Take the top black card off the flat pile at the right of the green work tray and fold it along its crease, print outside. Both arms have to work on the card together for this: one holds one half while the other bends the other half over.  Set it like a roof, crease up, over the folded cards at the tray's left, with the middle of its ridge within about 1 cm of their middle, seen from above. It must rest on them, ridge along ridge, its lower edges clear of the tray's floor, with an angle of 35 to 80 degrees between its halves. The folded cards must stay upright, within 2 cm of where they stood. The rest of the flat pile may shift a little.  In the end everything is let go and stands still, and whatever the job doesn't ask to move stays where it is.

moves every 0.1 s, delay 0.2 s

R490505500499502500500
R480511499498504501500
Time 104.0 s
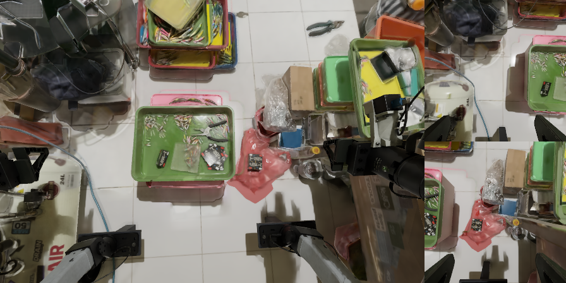C580 R576609269497589546600500505092 L397606262497587549600501505093

R471517498497508502500
R468518497497513502500
R467517497497516502500
R469518498497520502495
R470519499496522502495
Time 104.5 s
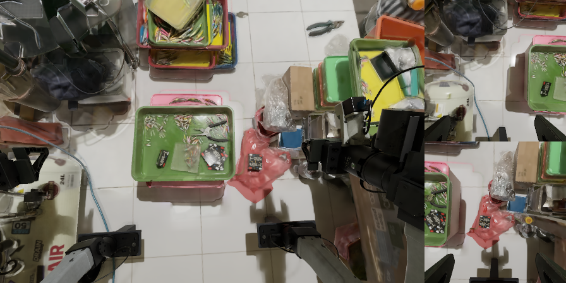C580 R564615269495591540600503505092 L397606262497587549600501505093

R471520500495523502500
R470523501494524503495
R470524501494525503495
R473522501495523502500
R473522501495524502495
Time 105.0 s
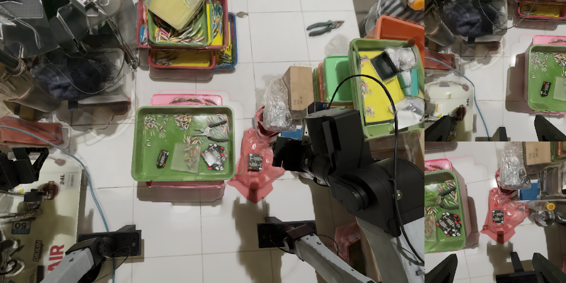C580 R548623267499594533599506486085 L397606262497587549600501505093

R471523501495524502495
R474520501495522502500
R473520501496522502495
R470519502496522503500
R471515502497520503500
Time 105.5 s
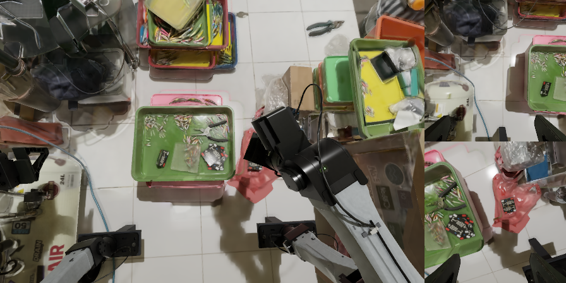C580 R535633266503598522593505463078 L397606262497587549600501505093

R468516504497520504500
R464516504497520506500
R464516503497519506500
R463519502496519506493
R461520502496519506493
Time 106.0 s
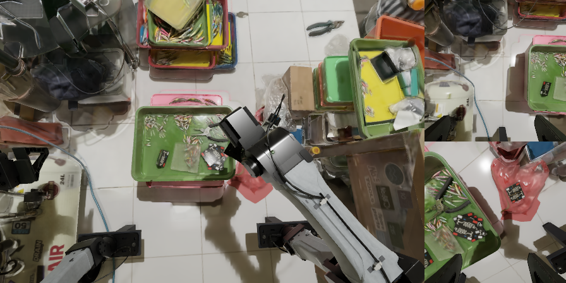C580 R524642265506599513583502444075 L397606262497587549600501505093

R460521501496518506500
R461524500496517506500
R462525500496517505500
R465524500496516505500
R473517501497512504500
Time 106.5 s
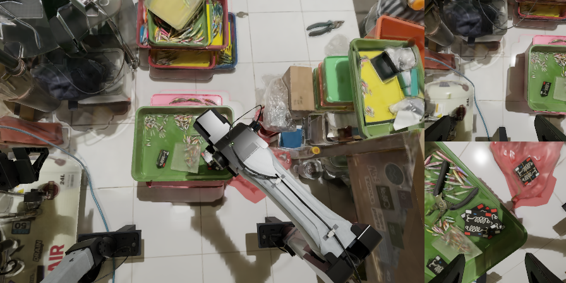C580 R510653265504600505570501429069 L397606262497587549600501505093

R479515501499509503500
R482514502500507503500
R484515501500505503500
R488516500499504501500
R491516498498503500500
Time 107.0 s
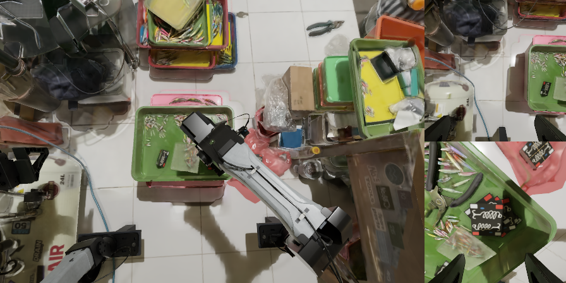C580 R502660265501600502561501421069 L397606262497587549600501505093

R493516496498503499500
R494515496498502500500
R495515496498502499500
R495515496498502499500
R495515496498502499500
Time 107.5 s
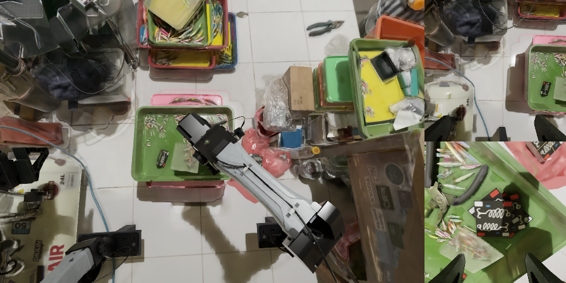C580 R499664265499600502559502419069 L397606262497587549600501505093

R497512496
R498509496
R499508496
R499507496
R499507496
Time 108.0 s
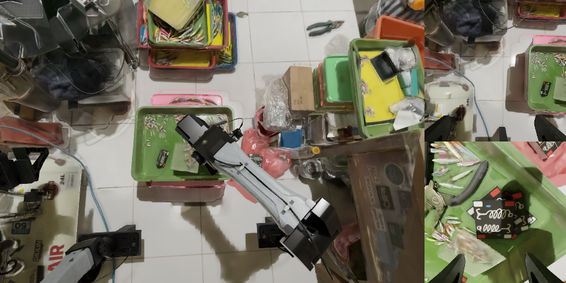C580 R498666265499600501558502419069 L397606262497587549600501505093

R498507496
R499506497
R499504498
hold
hold
hold
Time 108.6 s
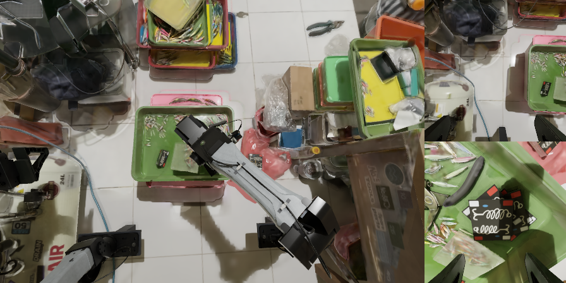C580 R498668264500600500558500418069 L397606262497587549600501505093

R499506501
R498512501
R499517500
R500518499
R500515499
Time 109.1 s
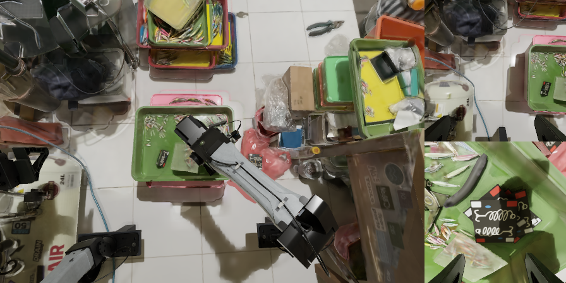C580 R497670265499600501558501418069 L397606262497587549600501505093

R501510499
R501508499
R501507499
R501508499
R501507499
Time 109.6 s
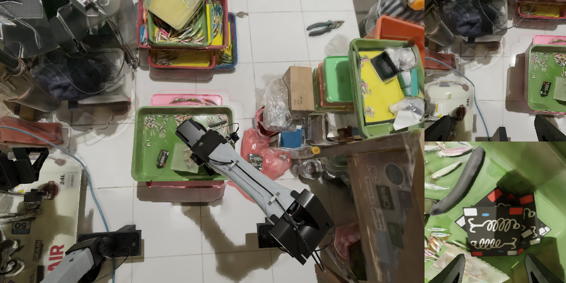C580 R497676265500600500558501418069 L397606262497587549600501505093

R500507500
R500507500
R500506500
R501503499
hold
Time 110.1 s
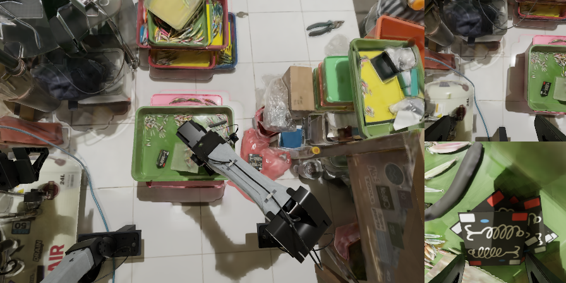C580 R497679265500600500558501418069 L397606262497587549600501505093

hold
hold
R500500500500499500495
R500500500500499500495
R500500500500499500494
R500500500500499500494
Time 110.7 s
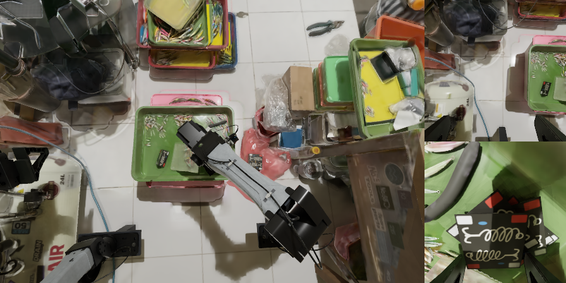C580 R497680264500600500558500418065 L397606262497587549600501505093

R500500500500499500494
R500500500500499500494
R500500500500499500494
R500500500500500500495
R500500500500500500495
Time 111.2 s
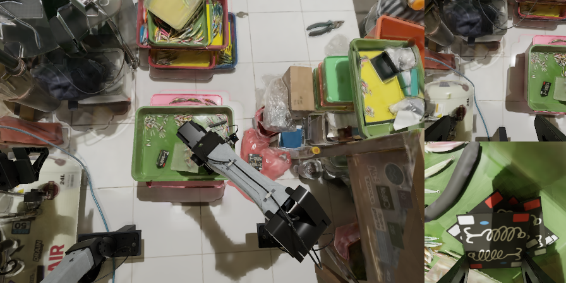C580 R497680264500600500558500418058 L397606262497587549600501505093

R500500500500500500507
hold
hold
hold
R499495501
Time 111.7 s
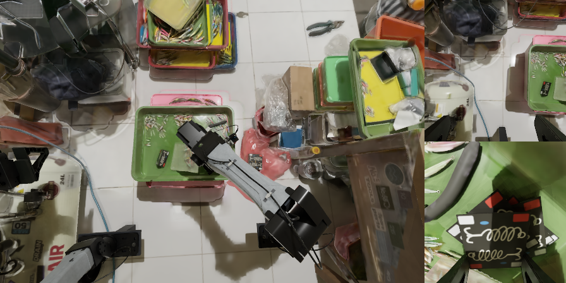C580 R497680264500600500558500418058 L397606262497587549600501505093

R499490502500499500500
R497485503503492501500
R495481505507485503500
R494477506510480504500
R496474506513477504500
R498472507514475504500
R499473507515474504500
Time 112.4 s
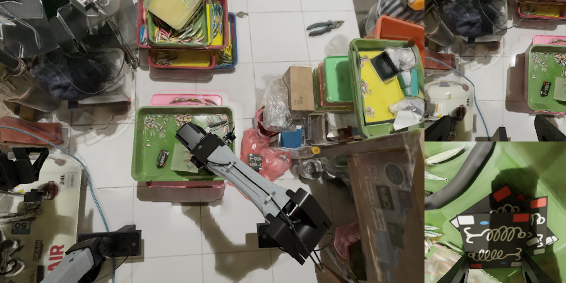C580 R496678264498600502568503427058 L397606262497587549600501505093

R500476507515474503500
R500477506515474502500
R500477506515474502500
R500477506515474502500
R499477505515474502500
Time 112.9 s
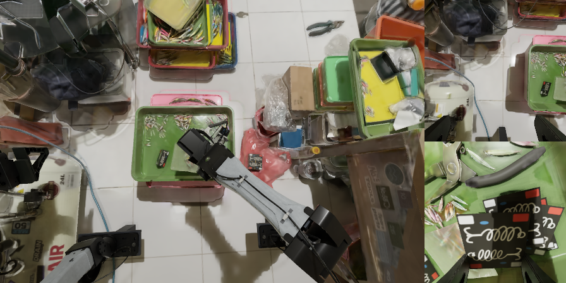C580 R494674265489598514587516453058 L397606262497587549600501505093

R498478505515474502500
R498478504514474502500
R498479504514474502500
R496479504514474503500
R495480503514474504500
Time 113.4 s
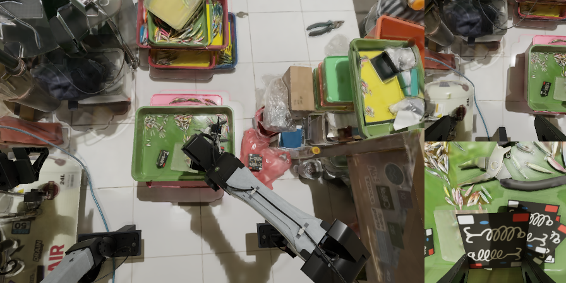C580 R493671266479595523596525487058 L397606262497587549600501505093

R494481501513474504500 L506503501499501498500
R494481501512474504500 L511507502498501497500
R493482501512475504500 L524515505496503492480
R492482501512475504500 L533521506493505488480
R495484501509481504500 L531519507494505488490
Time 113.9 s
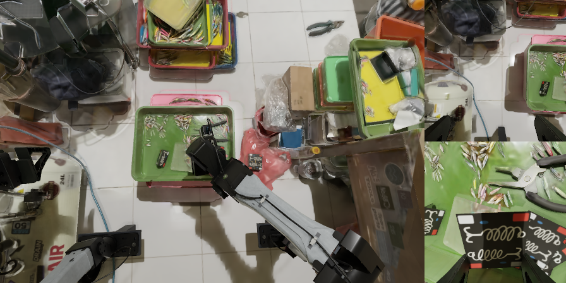C580 R491668266467590528594527521058 L399607262499587549600499504088

R495484502509481504500 L533521508492505484481
R495483503510480505500 L537524508490507481481
R496483503509484505500 L531519507492506484491
R495483503509482505500 L534520506490507482482
R494484503510480505500 L537520505490508480482
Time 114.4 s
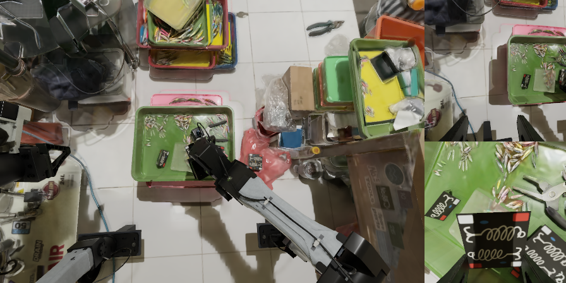C580 R488667266458586527584526548058 L410614264516590540599484498055

R492484503512477506500 L542524505487509477476
R492485502512475506500 L543525504486510476484
R491485501512474506500 L544523504487510475480
R491486501512474506500 L544522503487511474487
R490488500512473505500 L545521503487511474486
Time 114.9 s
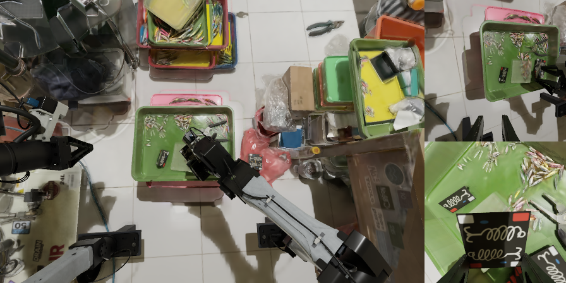C580 R484666267447582523567523571058 L423623266540588524592461493018

R490491499512473505500 L545521504488511474492
R489494500511474505500 L546522503489511475500
R490496501510477504500 L543520503491510476500
R491496501508481504500 L536516501493508480500
R490492503507484505500 L530512500495507483500
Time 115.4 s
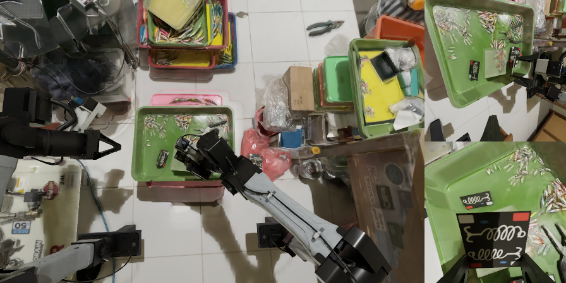C580 R480665266437576515540514591058 L438633268565576503576435493000

R491490505506487505500 L526510500496505487500
R491488507506490505500 L522510500497505489500
R490486508506492505500 L519510499496504491500
R490484510505494505500 L516509499497503492500
R491485510504495505500 L514508499497503492500
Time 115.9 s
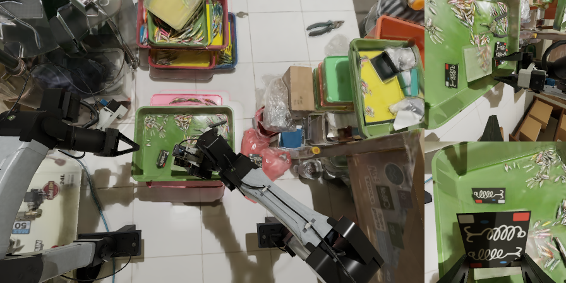C580 R478668264435575508523510597058 L448638268576565494565424493000

R491485509504495505500 L513507499497502493500
R492486509504495505500 L512508500497502493500
R492485510504496505500 L513508499497502494500
R493485510503497505500 L511507499497502495500
R494485510503498505500 L509505499497502495500
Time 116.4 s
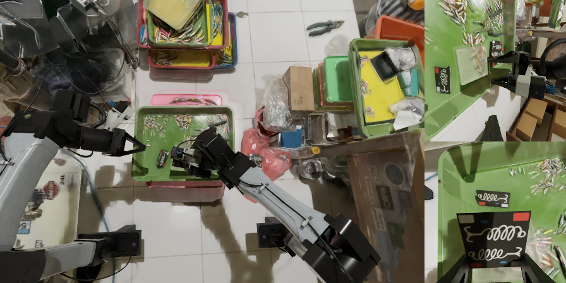C580 R477668264434575505516507599058 L451640268579561492561421493000

R494485510502499505500 L506503499497501496500
R494485510502500504500 L505503499498501496500
R495488508501500504500 L505502499498501497500
R498493504 L505503499498501497500
R500498501 L504503499
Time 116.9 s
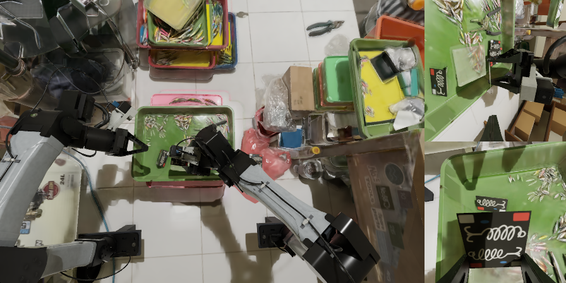C580 R475665266431572506513505599058 L453641268580559490559419493000

R499499501 L503502499
hold
hold
hold
hold
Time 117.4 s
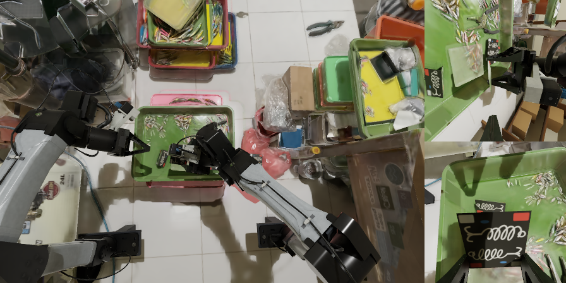C580 R475664267430571505513505599058 L454642267581557489557418495000

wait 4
L505502499
L511504498
L521506495
L527506494
L530506492497497500500
